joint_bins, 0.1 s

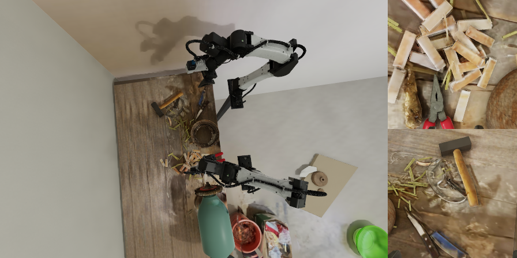R joints -7 62 76 -66 -13 -16, 266 -255 284, 61 15 -78, 24 -97 0, 87. L joints -20 72 49 -45 0 -31, 261 167 108, 35 -12 -93, 16 -97 19, 30. Camera 313 93 960, -1 -14 -99, -100 9 0

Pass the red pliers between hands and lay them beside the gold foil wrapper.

128 128 128 128 128 128 238 127 128 128 128 127 127 85
